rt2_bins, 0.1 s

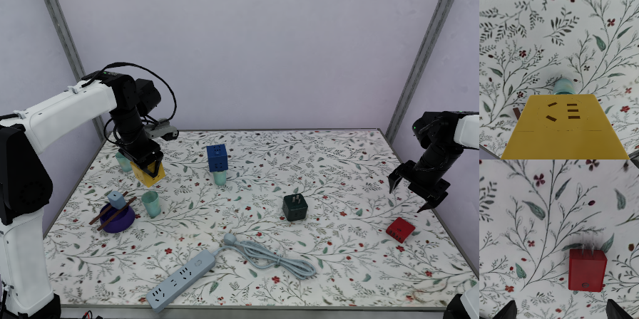R 319 -415 99, 8 5 -100, -77 -64 -9, 74. L 367 267 162, 7 -2 -100, -64 -77 -3, 59. Camera -162 1 650, 76 3 -65, 2 -100 -2

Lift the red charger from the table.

0 127 128 124 128 128 128 55 128 128 126 128 128 128 135
